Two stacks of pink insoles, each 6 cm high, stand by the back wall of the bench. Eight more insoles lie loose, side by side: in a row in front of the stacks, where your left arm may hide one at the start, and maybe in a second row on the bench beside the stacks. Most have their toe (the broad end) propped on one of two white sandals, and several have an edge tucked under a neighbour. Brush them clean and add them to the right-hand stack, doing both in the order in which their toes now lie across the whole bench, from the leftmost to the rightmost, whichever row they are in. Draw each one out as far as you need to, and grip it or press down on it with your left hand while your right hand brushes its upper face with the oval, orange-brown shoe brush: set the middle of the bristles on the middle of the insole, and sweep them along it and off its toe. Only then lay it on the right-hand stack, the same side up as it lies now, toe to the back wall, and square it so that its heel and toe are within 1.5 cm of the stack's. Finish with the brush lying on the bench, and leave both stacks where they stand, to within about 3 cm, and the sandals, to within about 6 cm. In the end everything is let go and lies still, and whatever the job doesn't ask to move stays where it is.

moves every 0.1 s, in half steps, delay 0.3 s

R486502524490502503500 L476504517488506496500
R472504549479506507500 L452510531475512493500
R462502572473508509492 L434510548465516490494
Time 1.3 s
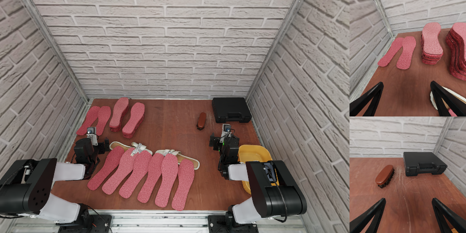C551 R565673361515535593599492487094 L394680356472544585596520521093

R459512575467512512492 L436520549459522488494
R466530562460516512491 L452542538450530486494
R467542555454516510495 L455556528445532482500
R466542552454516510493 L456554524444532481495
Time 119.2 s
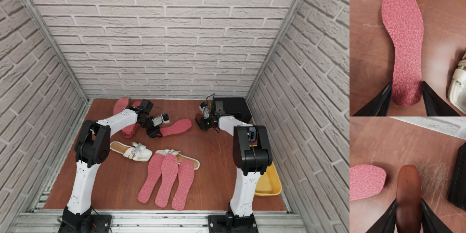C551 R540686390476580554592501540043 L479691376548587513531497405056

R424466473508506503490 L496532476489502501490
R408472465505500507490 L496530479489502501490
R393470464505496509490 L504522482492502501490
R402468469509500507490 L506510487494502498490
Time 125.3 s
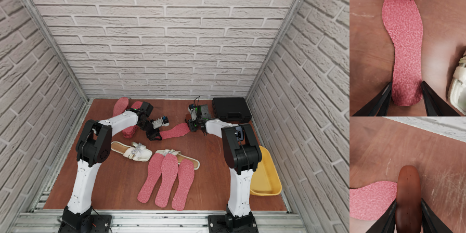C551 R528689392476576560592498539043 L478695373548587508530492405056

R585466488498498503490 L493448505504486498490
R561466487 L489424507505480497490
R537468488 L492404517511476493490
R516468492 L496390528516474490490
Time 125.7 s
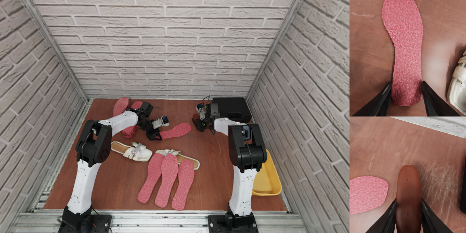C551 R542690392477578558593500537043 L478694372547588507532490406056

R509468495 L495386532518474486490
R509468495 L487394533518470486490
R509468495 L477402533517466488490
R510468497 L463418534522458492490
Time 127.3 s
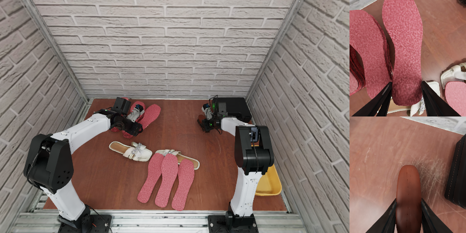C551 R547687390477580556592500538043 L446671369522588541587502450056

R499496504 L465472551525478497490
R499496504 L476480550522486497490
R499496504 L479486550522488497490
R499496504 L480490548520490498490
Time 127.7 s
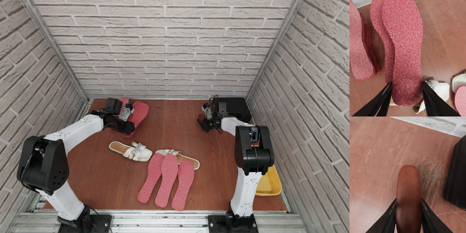C551 R547687390477579556592500538043 L436672370515589543593502464056

L484490549520490498490
L490492548520492498490
L494498546517494498490
R500504497 L497504546517494498490
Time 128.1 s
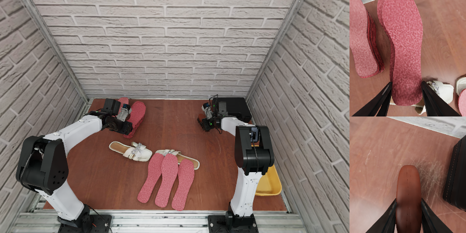C551 R547686391477579557592500538043 L434673370513589544594503467056

R500504497 L495510545514496498490
R500504497 L495508545514496498490
R500504497 L495502545517496498490
R500504497 L497498543517496498490
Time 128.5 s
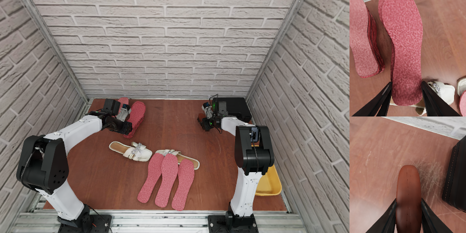C551 R547686391477579557592500538043 L433674370512589543595503467056

R500504497 L495498542517496498490
R500504497 L495496542517496498490
R500504497 L495496542517496498490
R500504497 L496496540517496498490
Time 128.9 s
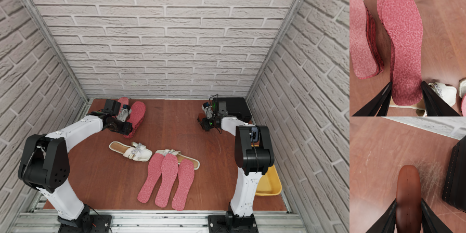C551 R547686391477579557592500538043 L433675371512589543595503468056

R500504497 L497494539514496498490
R500504497 L498492532514496498490
R500504497 L500490526511498499490
R500504497 L501488518508498499490
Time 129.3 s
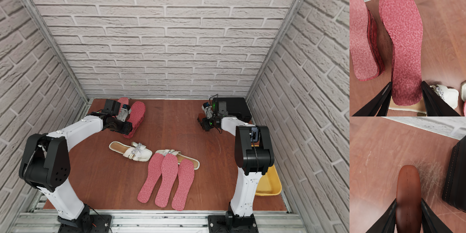C551 R547686391477579557592500538043 L433676372512589545595503468056

L503490512506500499490
L502492507
L503494505
L503494502
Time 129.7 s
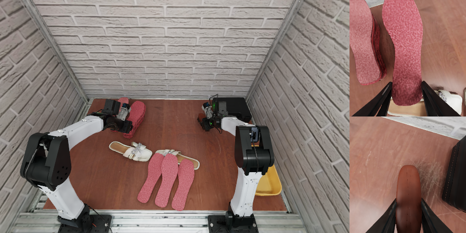C551 R547686391477579557592500538043 L432676375512587548595504470056

L503494502
L503496502
L503496502
L503494502
L502496501
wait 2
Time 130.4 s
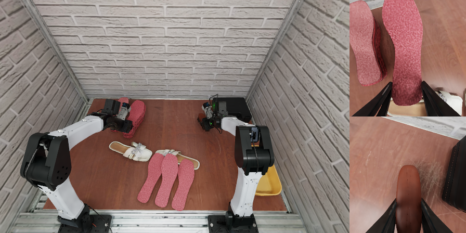C551 R547686391477579557592500538043 L433675376512586549595504470056

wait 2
L501504498
L501508498
L501508498500502500520
L501508498500502500520
L501508498500502500514
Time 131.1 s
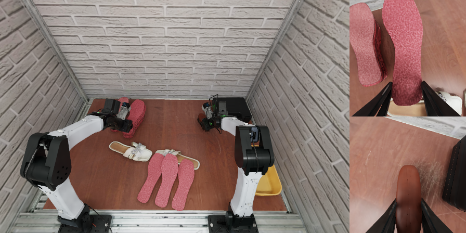C551 R547687391477579557592500538043 L433675376512586550595504470056

L500508497
L501510496
L499510494
L497482490
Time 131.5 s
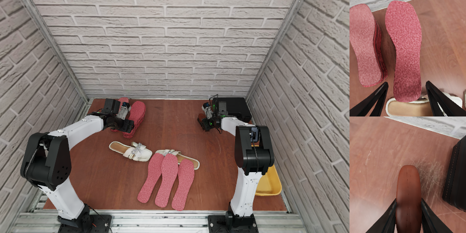C551 R547687391477579557592500538043 L433675377512586550595504470074

L497456485
L508452461
L517448442500502497500
L527458424502502494500
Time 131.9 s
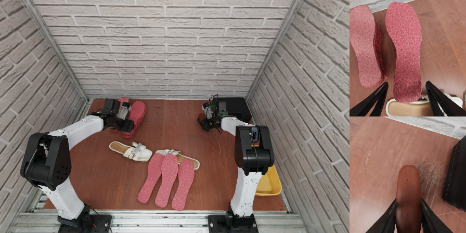C551 R547687391477579557592500538043 L433675376512586549595504470074

L534476412501502493500
L535494410499500492500
L533496419501498493500
L534490425505498491500
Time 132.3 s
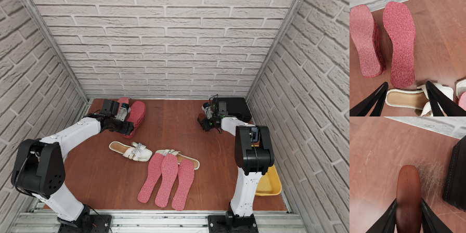C551 R547687391477579557592500538043 L435671367514586549594503467074

L534486430507496491500
L533484432507496491500
L530488432507496491500
L530490432505496491500
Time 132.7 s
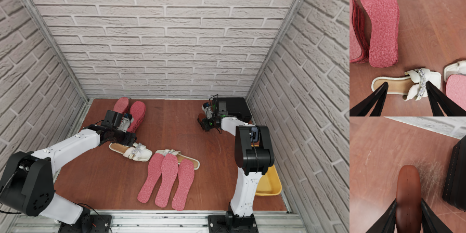C551 R547687391477579557592500538043 L441674352518587546594500465074

L530492429505496491500
L530492429505494491500
L528494428505494491500
L527496430505494491500
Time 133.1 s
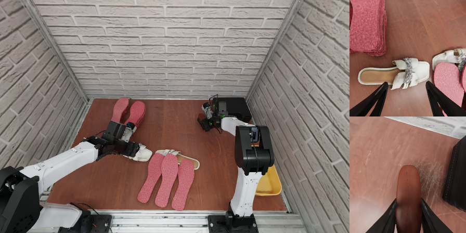C551 R547687391477579557592500538043 L446675342521587546593497463074

L526498431505492491500
L525498433503492490500
L525498433503492490500
L525500433503490490500
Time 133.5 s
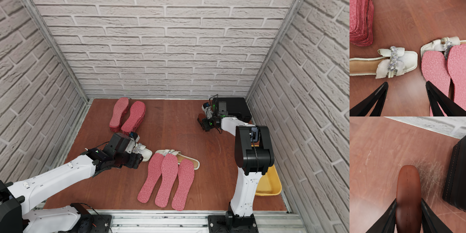C551 R547687391477579557592500538043 L453676327525586545592494460074

L523502432503490492500
L522508433503490492500
L518512438503488492500
L513516444503486492500
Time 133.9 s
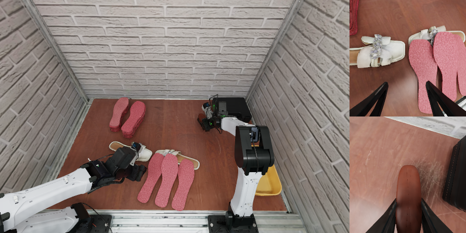C551 R547687391477579557592500538043 L459678314529585544590491458074

L510514455505486494500
L508510468505484494500
L503502487505484494500
L501502493504486495500
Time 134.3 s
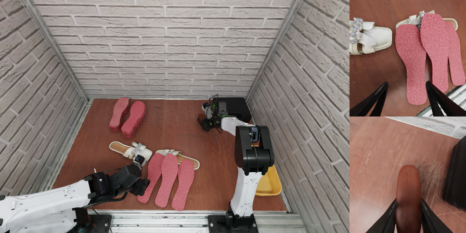C551 R547687391477579557592500538043 L464682302530585543590490457074

L499508492504488498500
L497512488504490501500
L497512488504492501500
L496508492503492500500
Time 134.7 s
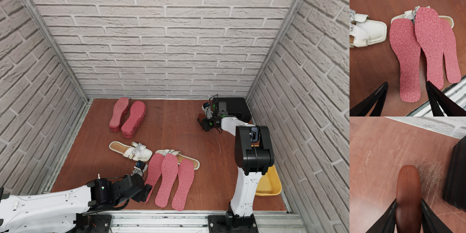C551 R547687391477579557592500538043 L466683299531584545591488460074

L495506493503492500500
L496506492503492500500
L496508492504492501500
L492506497504492501500
